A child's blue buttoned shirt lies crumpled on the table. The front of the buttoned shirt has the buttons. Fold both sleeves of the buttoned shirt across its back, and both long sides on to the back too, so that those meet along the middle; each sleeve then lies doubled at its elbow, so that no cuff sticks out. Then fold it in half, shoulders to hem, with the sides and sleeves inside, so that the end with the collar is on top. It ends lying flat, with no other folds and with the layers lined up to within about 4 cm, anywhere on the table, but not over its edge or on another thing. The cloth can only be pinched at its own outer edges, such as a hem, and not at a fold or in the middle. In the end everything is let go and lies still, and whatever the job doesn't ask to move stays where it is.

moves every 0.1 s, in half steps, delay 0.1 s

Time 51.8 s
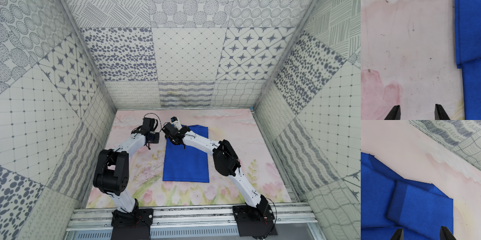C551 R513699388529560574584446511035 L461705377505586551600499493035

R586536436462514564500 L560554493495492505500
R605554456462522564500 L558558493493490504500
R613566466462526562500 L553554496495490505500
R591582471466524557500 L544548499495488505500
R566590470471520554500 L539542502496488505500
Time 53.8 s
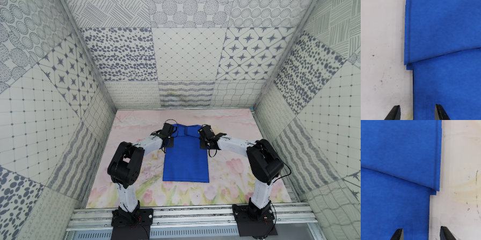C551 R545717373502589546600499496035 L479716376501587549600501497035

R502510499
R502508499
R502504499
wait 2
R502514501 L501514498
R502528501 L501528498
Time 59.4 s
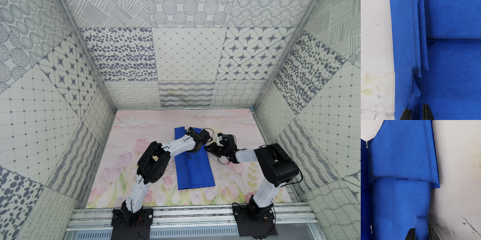C551 R544719367437561548568574495011 L508711366471583547594534498011

R499492504 L515492514507500496490
R499496502 L510494509505500497490
R499498502 L505494505
L503494505
L501496502
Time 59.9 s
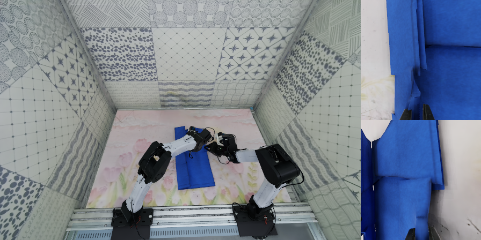C551 R544718368437561548567574496011 L509710367473583549595532499011

hold
hold
hold
L496500499
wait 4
L498500499500500500525
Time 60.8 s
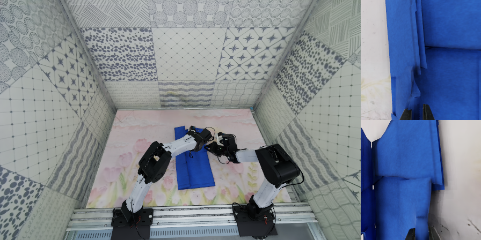C551 R544718368437561548567574496011 L510710368473582550595531499011

L498500499500500500525
L498500499500500500519
hold
hold
hold
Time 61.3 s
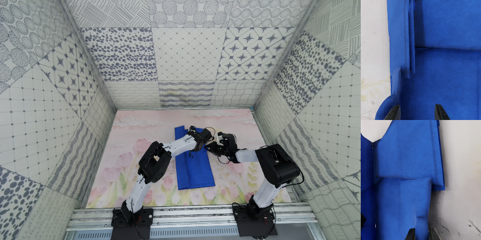C551 R544718368437561548567574496011 L510710368473582550595531499035

hold
hold
L497480497496504501500
L495458496494508500500
R498492501501500496490 L486436507485520500500
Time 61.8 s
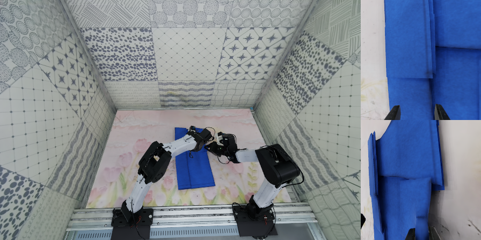C551 R544718368437561548567574496011 L510710367473583549595532498035

R494482500502500492490 L480412519478530498500
R485456502500500477490 L468408535469544494500
R475438500500500461490 L452410547461554490500
R468432497497500441490 L443432551460568487500
R473444491493502426490 L445452549459578485500
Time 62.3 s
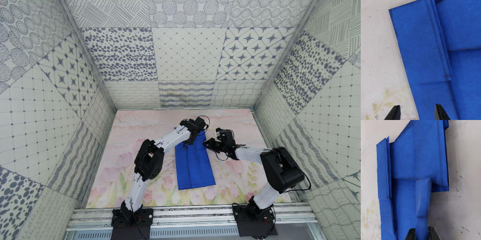C551 R537705371444565550576565501011 L501698376481590539591531472035

R480472482488506414490 L453466545466588480500
R485492477484510407490 L462470548471594476500
R485526477483512402490 L468484549481596472500
R485548477482512398490 L469492552488598470500
R490568477483512394490 L472500550496598468500
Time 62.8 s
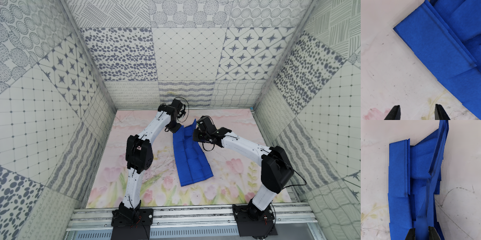C551 R521692372477583551597525503011 L486693389505596528570516430035

R491572479487514395490 L473498553505598466500
R497582481490514398490 L477492554516596463500
R505590481492514400490 L479486554525594461500
R518596480494512414490 L482484551531588463500
R524598480495510426490 L487482548535582464500
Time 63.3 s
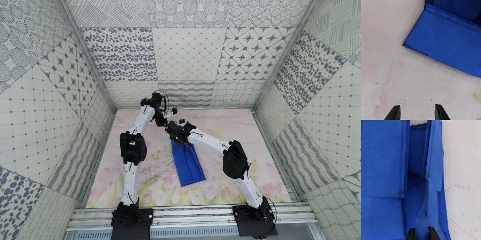C551 R509702372517586548598479502011 L474694400529592524534514407035

R535576478496510445490 L496482538534572468500
R531556486497508464490 L500482529531562469500
R531544484496508476525 L513484512521544475500
R526534486497506481525 L518484501512530478500
R522534487496504482519 L524484496505518483500
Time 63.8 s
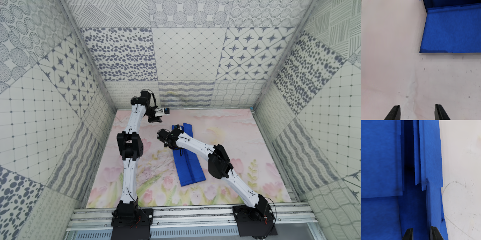C551 R509711371536580548591459500034 L468694408547584526503528404035

R520534489496504484500 L522484496503512482500
R520532489496504484500 L519488497502508484500
R520532489496504484500 L518492495500508485500
R517528490497502487500 L515490498501506488500
R512516493498502491500 L510488501501504490500
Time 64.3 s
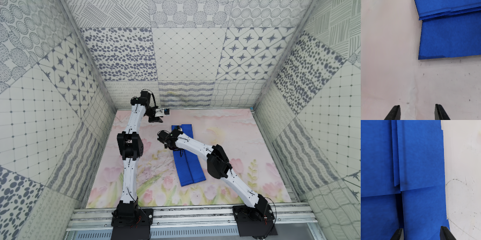C551 R510714370539580546590456499035 L470693408551582524499529404035

R507482489501500496500 L506490502502500492500
R506460485501498498500 L501496502
R519434476497496503500
R533410470494494509500 L498490501
R561390465491492518500 L497486503
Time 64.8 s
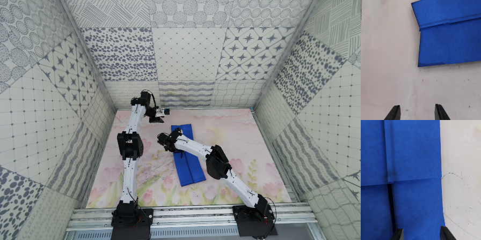C551 R513713367544578545587451501035 L472694408555580523499528404035

R574384464490490530500 L498488501
R592406465487486540500 L498486499
R600430473486486546500 L498486499
R600452475489482547500 L498486499
R592462475493478548500 L498488499
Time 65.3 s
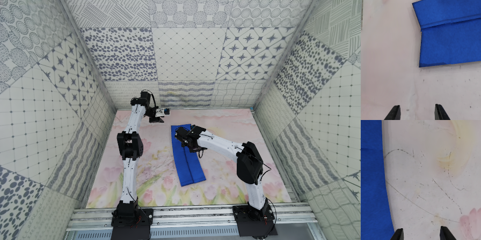C551 R539695357532587537593463507035 L472693408555580524500529404035

R586464474500476548500 L498492499
R585460475505474549500
R585458477514474547500
R587460478520474543500 L498506499
R579462482525474538500 L498506499
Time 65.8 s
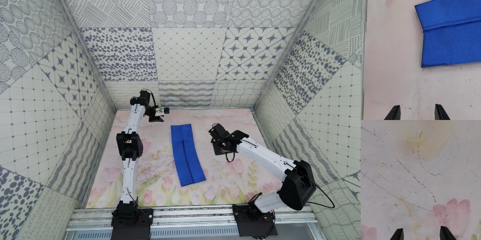C551 R565690348509592538598486511035 L471692408555580525500530405035

R572462486527474532500 L498506499
R554466492528474526500
R538468496527474522500
R508476502522474516500
R487480509517476513500
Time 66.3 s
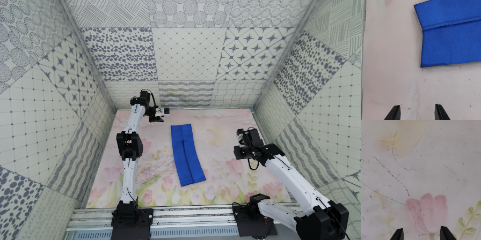C551 R583686343498588548599496512035 L471692408555580525500530404035

R475484514514480510500
R477484515514484510500
R480486513512488509500
R482486514512490509500
R484486512512492508500
